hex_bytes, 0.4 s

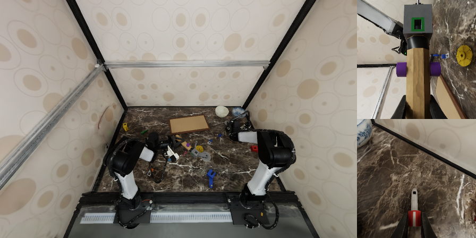R 473 763 467, 64 64 42, 57 -3 -82, 15. L 23 658 353, 98 5 18, -5 100 -1, 28. Camera 799, 0 77 63, 100 0 0

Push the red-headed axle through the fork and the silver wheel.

76567B64893F61983AFFF800800800800800800FFF
